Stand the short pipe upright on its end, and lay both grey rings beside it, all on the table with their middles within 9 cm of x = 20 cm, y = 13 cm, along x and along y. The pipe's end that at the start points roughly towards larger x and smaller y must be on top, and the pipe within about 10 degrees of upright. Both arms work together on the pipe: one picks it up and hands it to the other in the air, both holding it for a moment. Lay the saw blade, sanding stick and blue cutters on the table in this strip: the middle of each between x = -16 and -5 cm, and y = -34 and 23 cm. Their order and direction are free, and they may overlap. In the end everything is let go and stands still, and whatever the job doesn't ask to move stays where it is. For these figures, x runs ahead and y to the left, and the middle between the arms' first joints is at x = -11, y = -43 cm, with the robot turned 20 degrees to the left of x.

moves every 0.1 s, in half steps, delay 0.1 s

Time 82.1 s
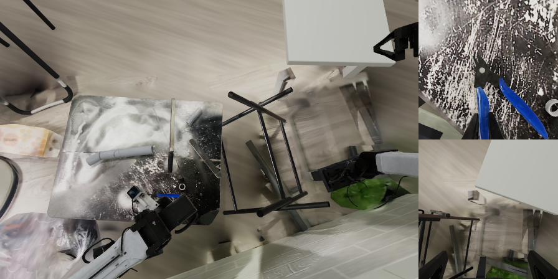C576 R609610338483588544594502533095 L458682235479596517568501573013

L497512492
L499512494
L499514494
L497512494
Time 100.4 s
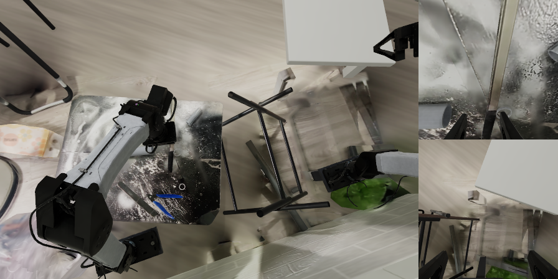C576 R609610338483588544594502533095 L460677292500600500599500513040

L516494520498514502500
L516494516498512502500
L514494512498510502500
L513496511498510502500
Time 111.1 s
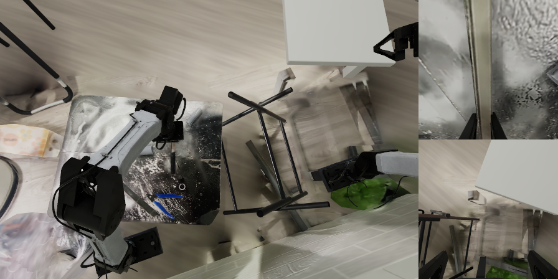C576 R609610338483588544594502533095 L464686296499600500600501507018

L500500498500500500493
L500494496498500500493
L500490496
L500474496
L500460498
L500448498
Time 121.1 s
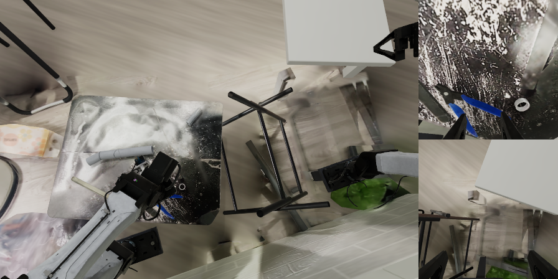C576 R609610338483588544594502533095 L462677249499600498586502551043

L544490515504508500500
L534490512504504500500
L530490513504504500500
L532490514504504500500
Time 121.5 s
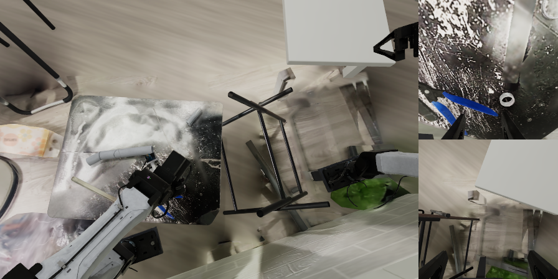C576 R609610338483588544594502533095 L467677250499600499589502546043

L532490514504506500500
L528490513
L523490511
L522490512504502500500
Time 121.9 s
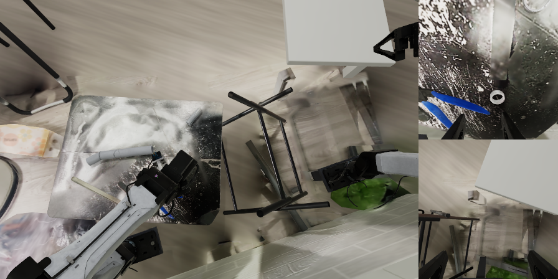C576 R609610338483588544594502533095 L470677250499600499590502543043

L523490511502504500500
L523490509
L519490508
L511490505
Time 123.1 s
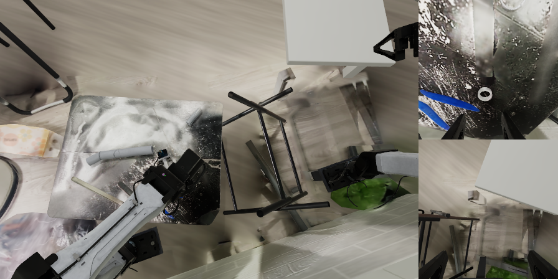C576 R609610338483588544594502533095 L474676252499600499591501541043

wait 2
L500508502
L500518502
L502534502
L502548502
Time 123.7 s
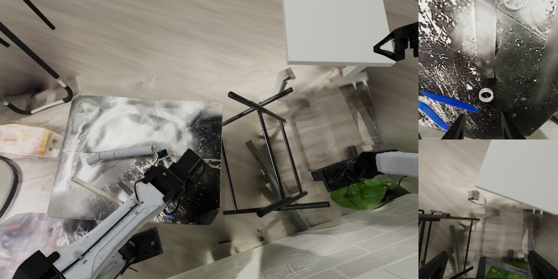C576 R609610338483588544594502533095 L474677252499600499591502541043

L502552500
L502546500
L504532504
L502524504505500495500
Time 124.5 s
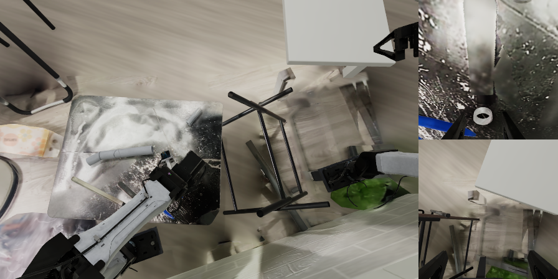C576 R609610338483588544594502533095 L475685252499600500591501541042

L495508495500500500488
L495508495500500500488
L498508496500500500488
L500504498500500500488
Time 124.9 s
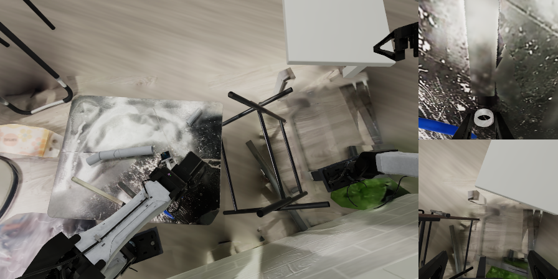C576 R609610338483588544594502533095 L474686252499600500591501541026

L502500502500500500488
L500500500500500500489
L500500500500500500494
L500500500500500500494
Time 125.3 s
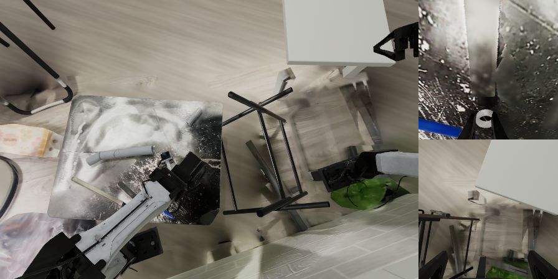C576 R609610338483588544594502533095 L475686252499600500591501541020

L500496500500500500494
L500490500500500500504
L500476500
L500460500
L500450502
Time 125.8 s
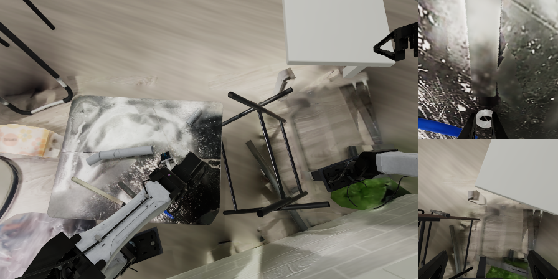C576 R609610338483588544594502533095 L474686251499600499591502541020

L503444506
L502456504
L500470500
L500480500
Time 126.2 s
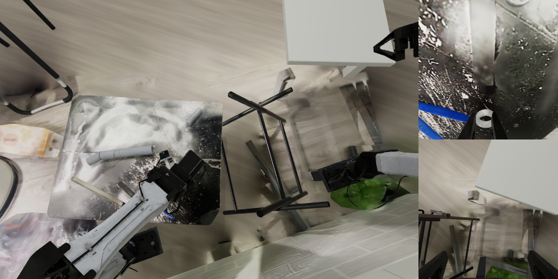C576 R609610338483588544594502533095 L474681252499600499591501541020

L502480502
L502480504
L505480505
L505482505
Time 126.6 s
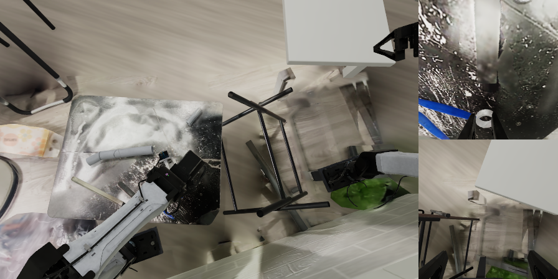C576 R609610338483588544594502533095 L474680251498600499591502541020

L503488506
L500496502
hold
hold
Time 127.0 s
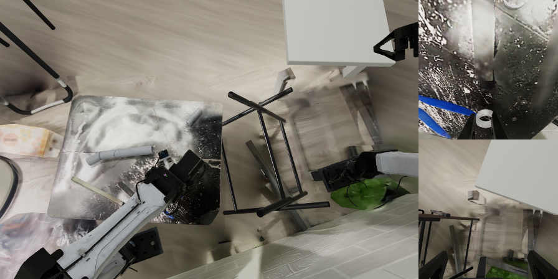C576 R609610338483588544594502533095 L474678252499600500591501541020

hold
L495498505
L489496509
L474490519
L461482531
L446476541
L439472546500506500500
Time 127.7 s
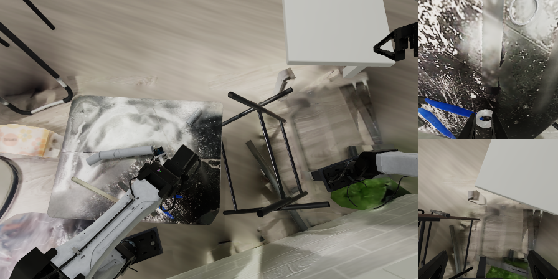C576 R609610338483588544594502533095 L470677255499600500590501544020

L435472546500508500500
L433472544498510500500
L433474542498512500500
L432476540496512500500
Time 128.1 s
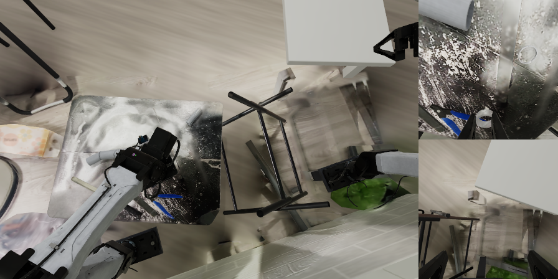C576 R609610338483588544594502533095 L460672264500600501589500545020

L434486540496512500500
L434496540494512503500
L434510540492510503500
L433518542492510501500
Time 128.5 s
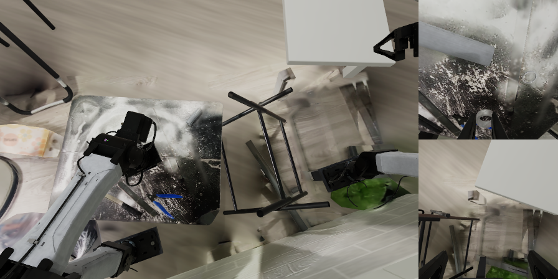C576 R609610338483588544594502533095 L449667272500600503589499545020

L431522544494510501500
L431526546496510500500
L433526548496510500500
L433528550498510498500
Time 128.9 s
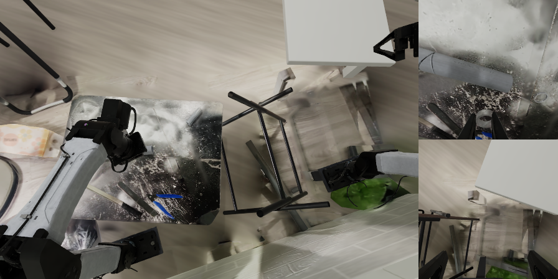C576 R609610338483588544594502533095 L438669279499600501590500544020

L434526554498510498500
L434528552498508498500
L434528554498508498500
L433530550498508498500
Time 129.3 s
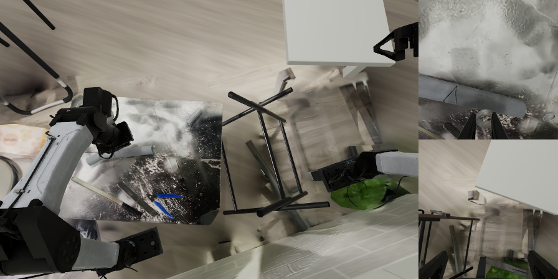C576 R609610338483588544594502533095 L426671288499600501590500544020

L433530548496508498500
L433530546496508498500
L433532546496508498500
L436532540496508498500
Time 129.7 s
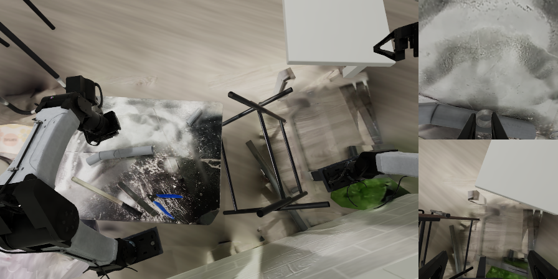C576 R609610338483588544594502533095 L415673297499600502590500543020

L457530525494506497500
L466534518494506497500
L472538515494506497500
L474540515494506497500
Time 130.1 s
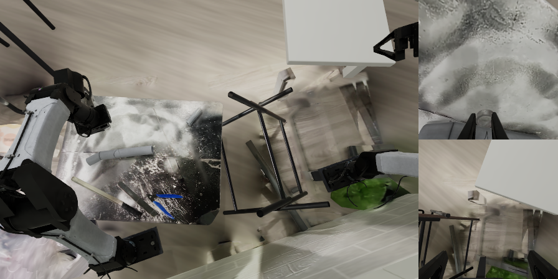C576 R609610338483588544594502533095 L407674302499600502591500542020

L479546511496504496500
L484546504496504496500
L490544503
L491542505
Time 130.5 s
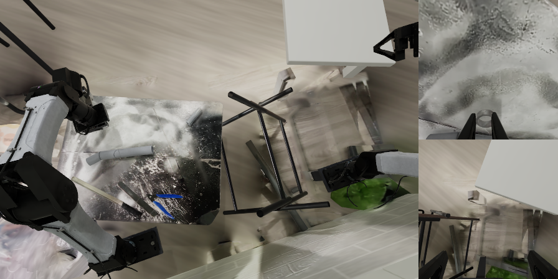C576 R609610338483588544594502533095 L405677304499600500591501542020

L493544505
L495546505
L496548502
L496546500
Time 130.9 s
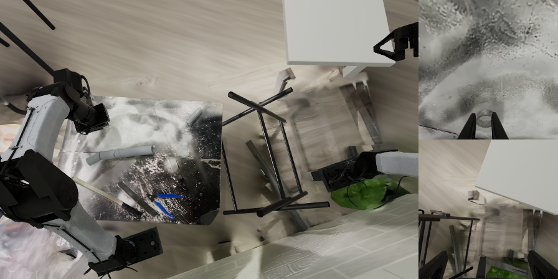C576 R609610338483588544594502533095 L404679305499600501591501541020

L498546496
L499542494496500496521
L499540494496500496521
L499538494494500497513
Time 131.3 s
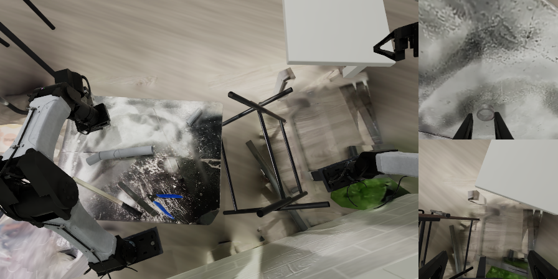C576 R609610338483588544594502533095 L404680305499600502591500541033

L499538492494500497500
L499532492496500496500
L500518496
L500504502
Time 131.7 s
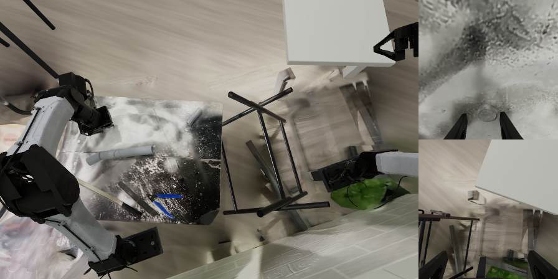C576 R609610338483588544594502533095 L403685304500600499591501541039

L501498506
L502498504
hold
hold
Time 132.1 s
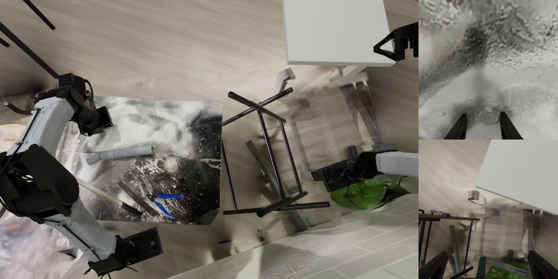C576 R609610338483588544594502533095 L403685304500600499591501541039

hold
L502494500
L502490500
L502478500
L502468500
L508456501500504500500
L515446506502506500500
L533448508502512500500
L549450508504518500500
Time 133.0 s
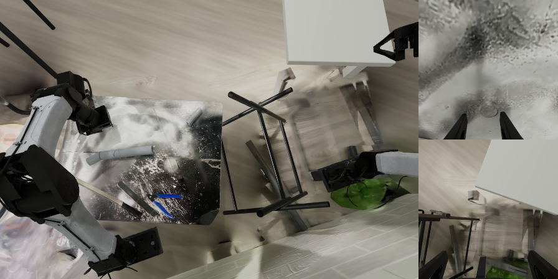C576 R609610338483588544594502533095 L403683304500600498592501540039

L572456512506526501500
L584458516508532501500
L588458516508534501500
L586462514508534499500
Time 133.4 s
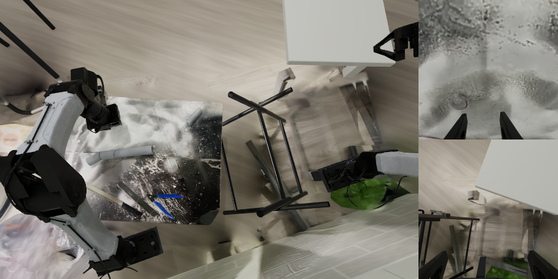C576 R609610338483588544594502533095 L414681306500600498596501528039

L584468510508532499500
L584468510508532499500
L584466512510532499500
L586466516512534499500
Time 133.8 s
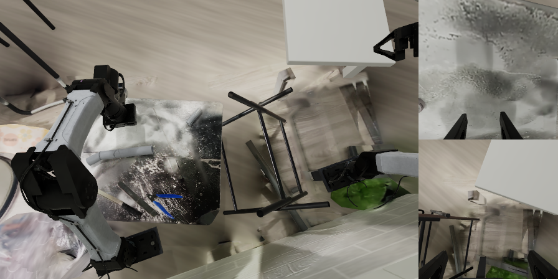C576 R609610338483588544594502533095 L427681308500600498599500511039

L587464518512534499500
L585464520512534499500
L585464524512532499500
L586464526512532499500
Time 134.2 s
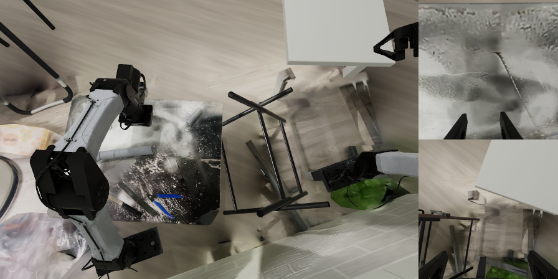C576 R609610338483588544594502533095 L441680309501600500600499493039

L587472520510532499500
L586484514506534499500
L584494510502534500500
L584498510500534500500
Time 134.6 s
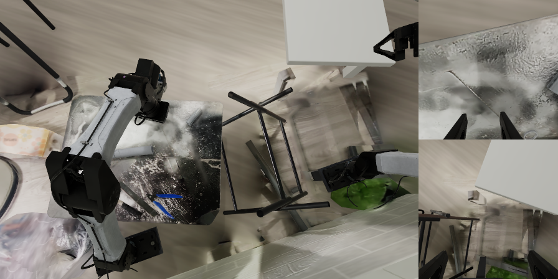C576 R609610338483588544594502533095 L454676313502600506597500475039

L584496510500534500505
L586494508500534500505
L581492504500532500500
L571494502500528500500
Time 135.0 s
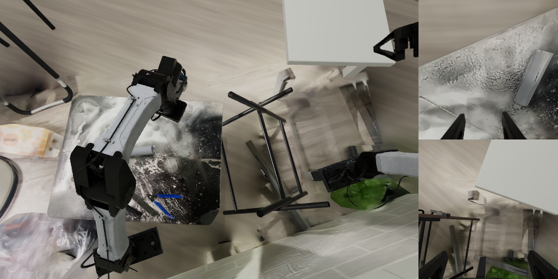C576 R609610338483588544594502533095 L469676316503600507590500457044

L556496499500524500500
L534496498498516500500
L528496499498512500500
L528494501498512498500
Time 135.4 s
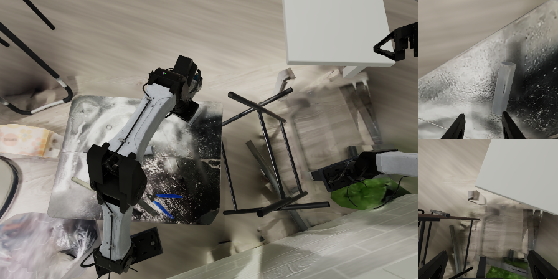C576 R609610338483588544594502533095 L476676316503600507586501449044

L530496500500512498500
L532496498500512498500
L532496494498510500500
L526496497498508500500
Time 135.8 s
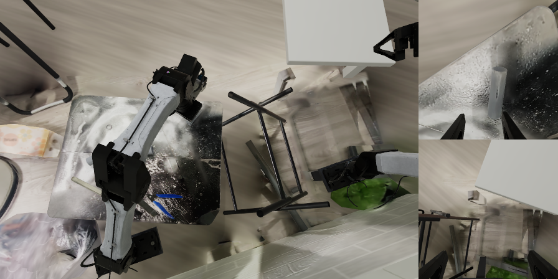C576 R609610338483588544594502533095 L479676317504600507583500445044

L524496497500508500500
L522498495498508500500
L520498498500506500500
L518498498
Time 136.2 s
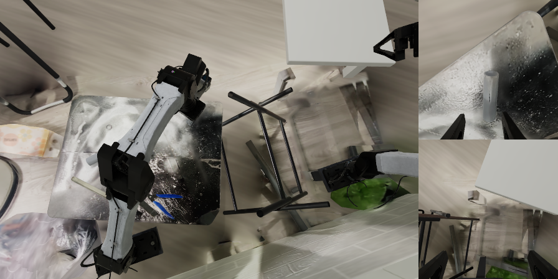C576 R609610338483588544594502533095 L482676317504600507581501442044

L512498497
L510498497
L508498497
L508496497
L508496497
L506498499
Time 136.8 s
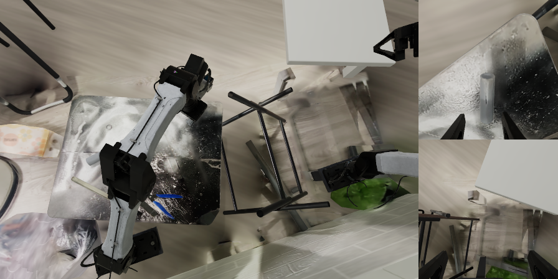C576 R609610338483588544594502533095 L483676317504600507581501441044

L504498500
hold
hold
hold
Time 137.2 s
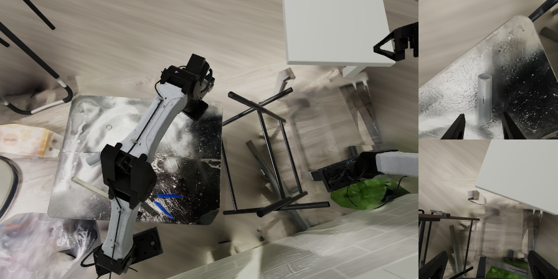C576 R609610338483588544594502533095 L483676317504600507580501441044

L500510500500502500500
L500518500
L500534500498504500500
L500550498498506500500
L500554498
L500550498
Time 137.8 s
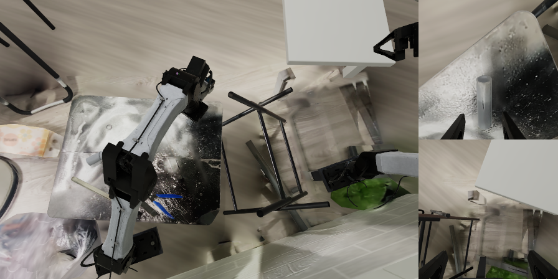C576 R609610338483588544594502533095 L483679316504600506579500439044

L502536502
L504524504
L504516504
L502512502
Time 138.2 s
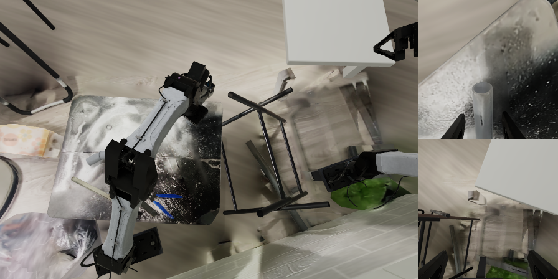C576 R609610338483588544594502533095 L483684316504600505579500438044

L502512500500500498494
L500512496500500498494
L500512496498500498488
L500506496500500500488
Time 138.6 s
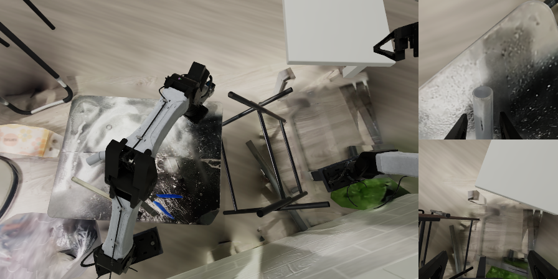C576 R609610338483588544594502533095 L483685316504600506579500438037

L500496502502500500488
L500496502502500500488
L500496500500500500488
L500496498500500500489
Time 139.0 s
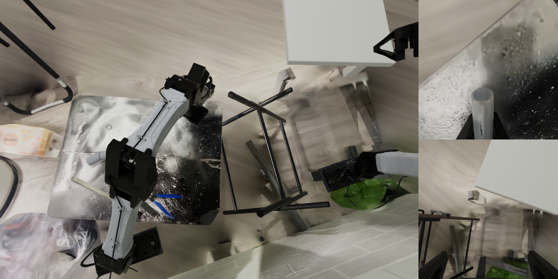C576 R609610338483588544594502533095 L483686316504600506579500438021

L500496498500500500494
L500496500500500500494
L500492500500500500494
L500486500500500500504
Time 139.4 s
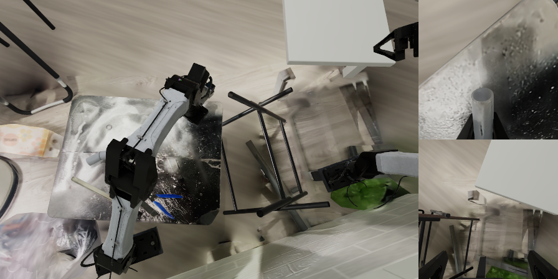C576 R609610338483588544594502533095 L483686316504600506579500438021

L500472500
L500458500
L500452502
L502448504
L500460502
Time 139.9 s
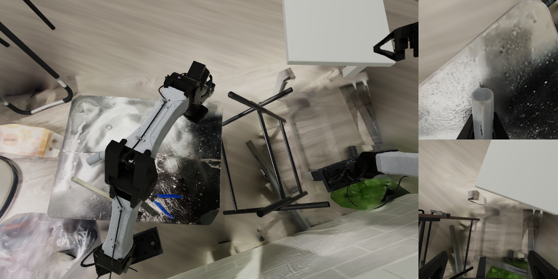C576 R609610338483588544594502533095 L483683316504600505579500438021

L500470500
L500478502
L500478504
L503478506
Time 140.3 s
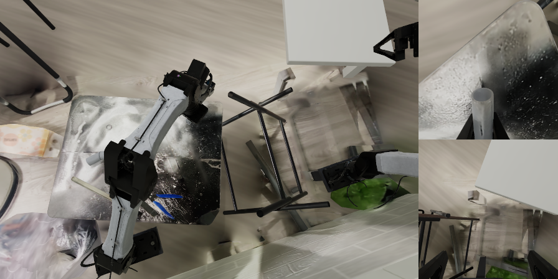C576 R609610338483588544594502533095 L483681316504600504579500438021

L503478506
L503480506
L500486504
L500490502
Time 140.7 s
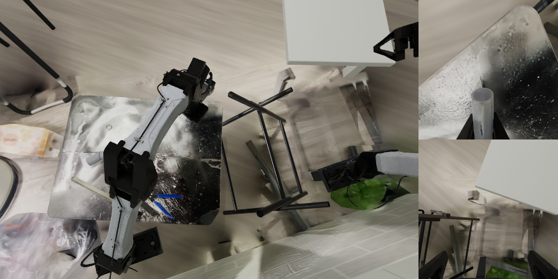C576 R609610338483588544594502533095 L483680316504600505579500438021

L500492502
L500494502
L500494502
L500494502
L500494502
L500494502
L500494502
L500494502
L500494502
L500496502
hold
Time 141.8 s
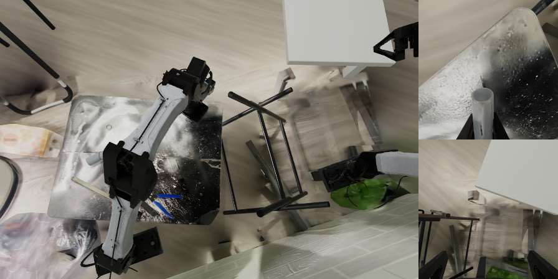C576 R609610338483588544594502533095 L483679316504600505579500438021

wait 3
L497502492500502500500
L496500486500504500500
L492502465500508500500
L488504449500512500500
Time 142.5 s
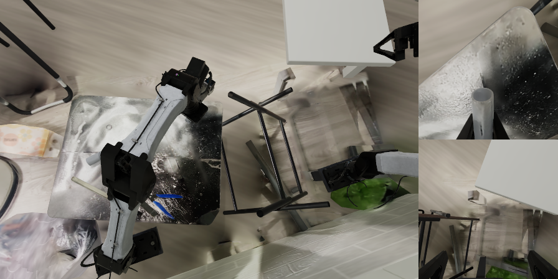C576 R609610338483588544594502533095 L483678315505600506578500438021

L484508433500516500500
L486508431502520498500
L490508431504522498500
L492510430504522498500
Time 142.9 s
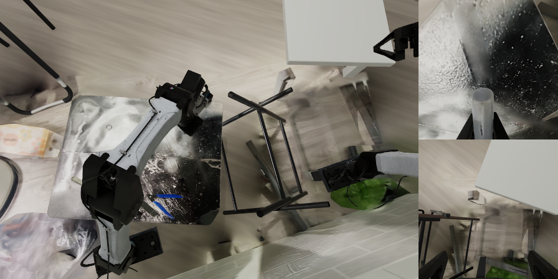C576 R609610338483588544594502533095 L480677303504600504574500432021

L509512437504522496500
L523514441502522496500
L546516450502522498500
L559518455500522498500
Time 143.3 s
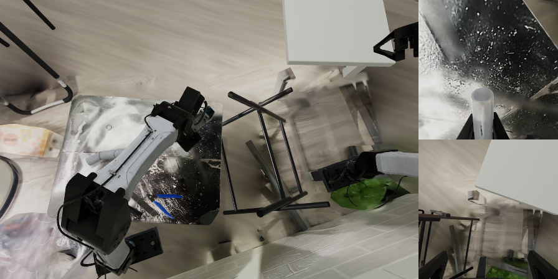C576 R609610338483588544594502533095 L481676291505600505564501424021

L547518468498516498500
L535522474496510498500
L527528477496508500500
L522530479496506500500
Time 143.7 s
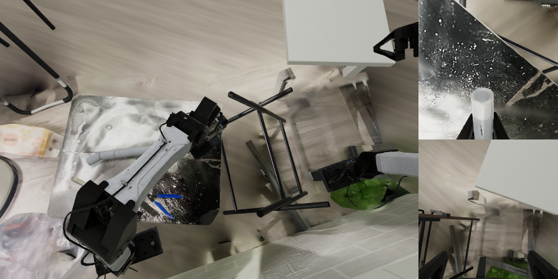C576 R609610338483588544594502533095 L489676287506600506558501418021

L518540480494504501500
L512546480494502503500
L504550483492500503500
L500550486492500503500
